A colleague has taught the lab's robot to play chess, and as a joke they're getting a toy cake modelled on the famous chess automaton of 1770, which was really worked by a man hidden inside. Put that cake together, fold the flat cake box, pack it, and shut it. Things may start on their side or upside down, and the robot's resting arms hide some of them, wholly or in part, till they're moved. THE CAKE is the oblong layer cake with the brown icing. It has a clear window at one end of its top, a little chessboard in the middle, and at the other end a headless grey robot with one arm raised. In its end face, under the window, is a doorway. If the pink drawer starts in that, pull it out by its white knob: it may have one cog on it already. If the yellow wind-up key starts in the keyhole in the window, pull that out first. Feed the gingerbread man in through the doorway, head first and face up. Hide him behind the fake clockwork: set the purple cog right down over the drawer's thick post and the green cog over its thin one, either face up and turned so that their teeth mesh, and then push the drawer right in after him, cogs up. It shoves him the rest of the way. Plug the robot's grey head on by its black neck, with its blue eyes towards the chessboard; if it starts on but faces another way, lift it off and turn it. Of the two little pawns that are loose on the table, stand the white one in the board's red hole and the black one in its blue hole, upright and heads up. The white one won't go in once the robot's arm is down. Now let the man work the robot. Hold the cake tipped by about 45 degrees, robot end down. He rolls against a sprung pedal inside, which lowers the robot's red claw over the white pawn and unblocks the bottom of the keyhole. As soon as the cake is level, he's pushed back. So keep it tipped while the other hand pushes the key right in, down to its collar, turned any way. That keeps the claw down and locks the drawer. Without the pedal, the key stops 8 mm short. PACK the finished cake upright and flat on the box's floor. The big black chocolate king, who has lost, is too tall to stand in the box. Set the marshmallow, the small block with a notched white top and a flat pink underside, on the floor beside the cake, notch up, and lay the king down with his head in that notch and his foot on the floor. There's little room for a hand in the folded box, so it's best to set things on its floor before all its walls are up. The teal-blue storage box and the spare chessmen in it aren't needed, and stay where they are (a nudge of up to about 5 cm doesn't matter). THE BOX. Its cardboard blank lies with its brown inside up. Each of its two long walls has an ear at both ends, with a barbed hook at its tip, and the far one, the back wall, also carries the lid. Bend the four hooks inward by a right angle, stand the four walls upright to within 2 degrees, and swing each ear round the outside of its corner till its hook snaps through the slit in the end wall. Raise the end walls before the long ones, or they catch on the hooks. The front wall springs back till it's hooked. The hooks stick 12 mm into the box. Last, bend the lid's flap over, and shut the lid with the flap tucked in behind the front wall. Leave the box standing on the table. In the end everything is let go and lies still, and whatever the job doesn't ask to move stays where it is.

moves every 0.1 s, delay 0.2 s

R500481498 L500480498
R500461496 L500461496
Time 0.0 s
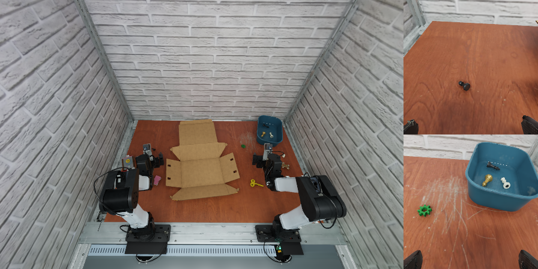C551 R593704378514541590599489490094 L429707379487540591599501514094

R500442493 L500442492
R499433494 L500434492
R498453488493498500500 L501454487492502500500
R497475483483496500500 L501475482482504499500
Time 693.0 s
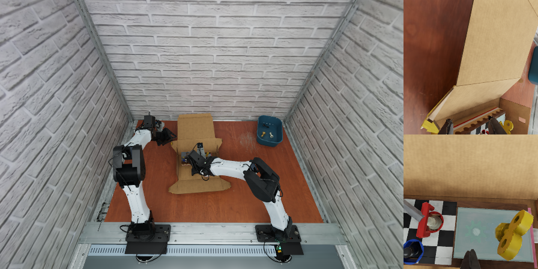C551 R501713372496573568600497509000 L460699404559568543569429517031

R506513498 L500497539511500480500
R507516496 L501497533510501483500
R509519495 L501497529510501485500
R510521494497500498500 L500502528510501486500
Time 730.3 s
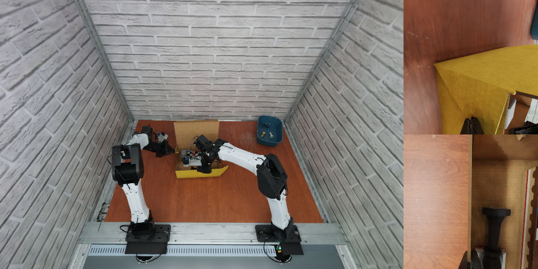C551 R498705350463593500494498600002 L462708382573567517567426507000

R505529492496500495498 L522490501502502498500
R505529492496500495498 L523490501502502497500
R505529492496500495498 L525489500503502497500
R505529492496500495498 L526488500503503497500
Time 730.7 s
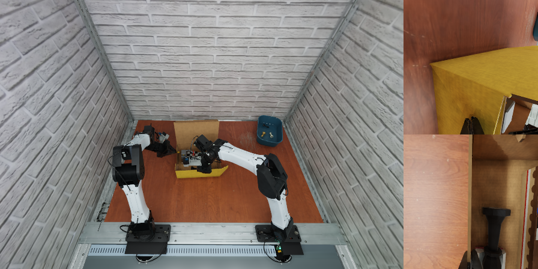C551 R498705350462593500494498600002 L464707382571568517568427508000

R505529492496500495498 L526489500503504496500
R505529492496500495498 L526489500503505495500
R505529492496500495498 L526489500503505494500
R505529492496500495498 L526489500503505494500
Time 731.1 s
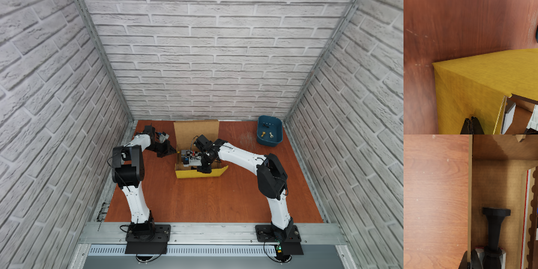C551 R498705350462593500494498600002 L464707382569570518569429509000

R505529492496500495498 L526489500503505494500
R505529492496500495498 L526489500503505494500
R505528492496500495498 L526489500503505494500
R505529492496500495498 L526489500504505494500
R505529492496500495498 L516492502504506494500
R505529492496500495498 L506496504504506495500
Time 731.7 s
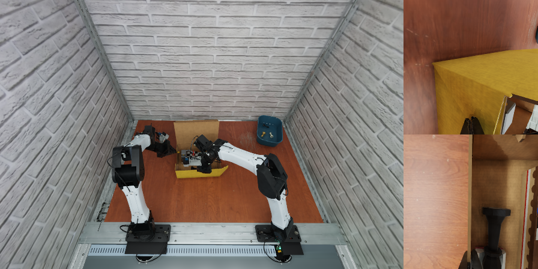C551 R498705350462593500494498600002 L464707382569570518569429510000

R505529492496500495498 L497496505503506495500
R505529492496500495498 L487496506503505494500
R505529492496500495498 L479496505502504495500
R505528492496500495498 L474497503501502497500
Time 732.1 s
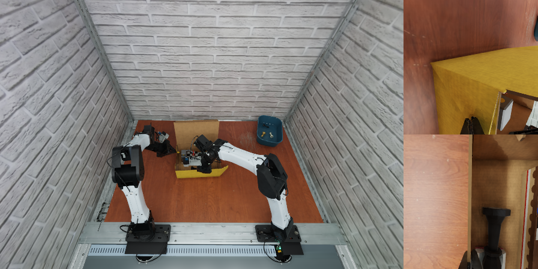C551 R498705350462593500494498600002 L463706382571568518568427506000

R505529492496500495498 L478499502
R504523494496500495498 L489502501
R504518495496500495498 L498505501499503500500
R503514497496500495498 L502507502
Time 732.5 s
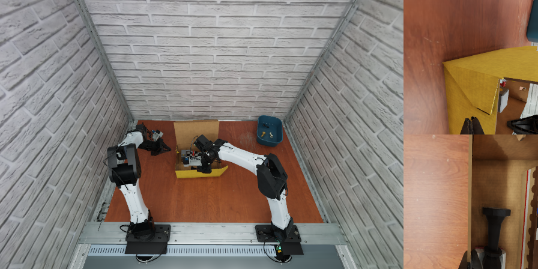C551 R498705350462593500494498600002 L456703383573565519566425504000

R502514498496500495498 L502507504
R502511498497500495498 L501507506
R502508499498500495498 L500507506
R503506499498500495498 L500507507
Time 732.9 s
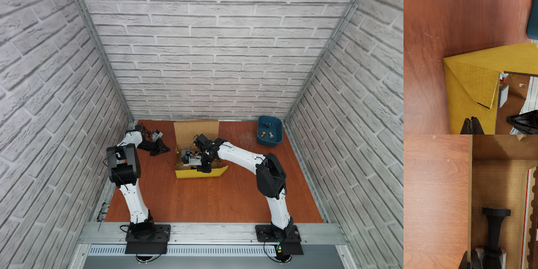C551 R497705351463593498494500600002 L455703382574565517566425504000

R503504500499500495498 L500507507
R503503500499500496498 L501507507
R503503501500500496498 L501507506
R503504500500500496520 L501507506
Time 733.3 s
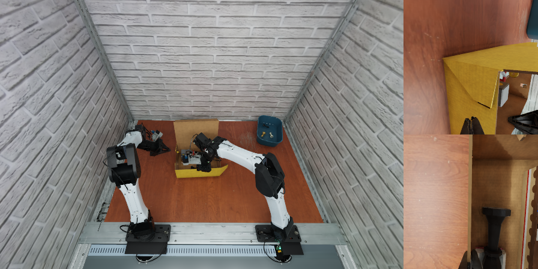C551 R497704351463593496494502600002 L455703382574565517566425504000

R503504500501500496520 L500507506
R502503502502500497514 L501507506
R498498507505500499500 L501507506
R496497508506500500500 L501507506
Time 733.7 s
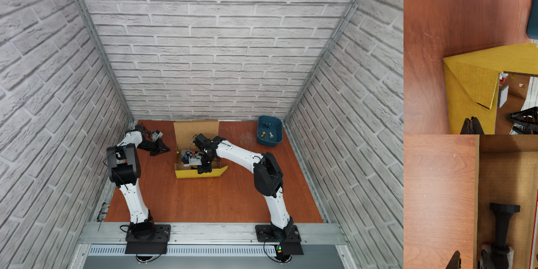C551 R499706349467594491494507600021 L455703382574565517566425504000

R496497509506500500500 L500507506
R495496510507500500500 L500507506
R495497510507500500500 L500506506
R495496510507500500500 L500504505
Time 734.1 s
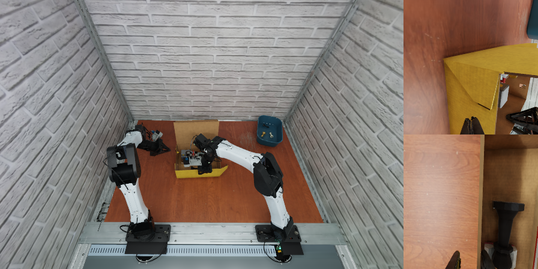C551 R499706348467594490494508599021 L455703382574565517566425504000

R495496510507500501500 L500504505
R495496510507500501500 L500504505
R495497510507500500500 L500504505
R495497510507501500500 L500504505
R495496510507501500500 L500504505
R495496510507501501500 L500504504
R495496510507501500500 L500502503
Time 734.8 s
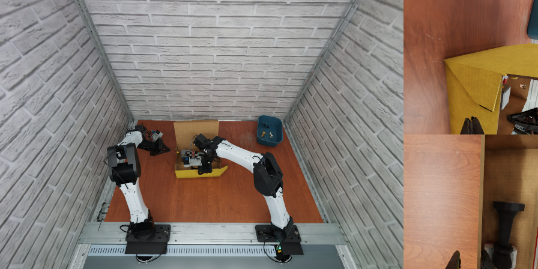C551 R499706348467594490494508599021 L455704382574565517566425504000

R495497510507501500500 L500501503
R495496510507501500500 L500500503
R495496510507501501500 L500500502
R495497510507501500500
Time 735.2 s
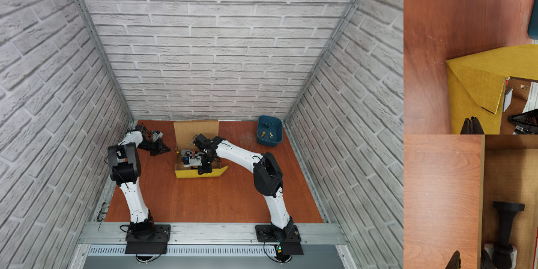C551 R499706348467594490494508599021 L455704383574565517566425504000

R495496510507501500500
R495496510507501500500
R495496510507501501500
R495496510507501500500
R495496510507501500500
R495496510507501500500
R495497510507501501500
R495496510507501500500
R495496510507501501500
R496497509506501500500
R496497509506501500500
R496487509506501500500 L500490488502504502507
R496477509506501500500 L501478476503508505507
R497470508506501500500 L504470466505515508509
R500469506505501499500 L506462459507519511507
R510476499502503499500 L509462458509522513510
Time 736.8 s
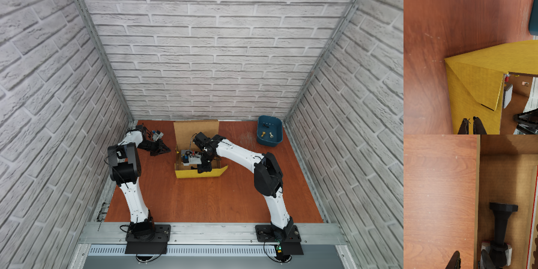C551 R498702349466594492494507600021 L455703381574566514567426500005

R517481494500506499500 L510466459509523514507
R527487490497511501500 L510473461508524515509
R534484489495516504500 L509477463507524515506
R534481494495519507500 L508480465507524515507
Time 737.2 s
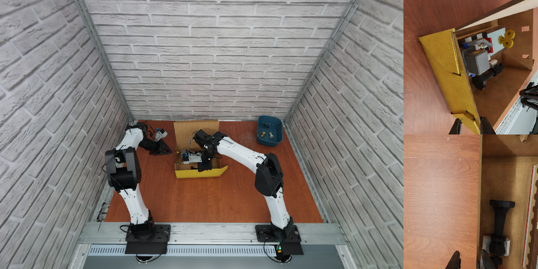C551 R500699347468594489495510599021 L459694371569572506572434478017

R529481501496521508500 L508481467508523515505
R524484504495522509500 L508482468508523515500
R522488503494521508500 L508483470509523516500
R521489503493521508500 L507485473509522516500
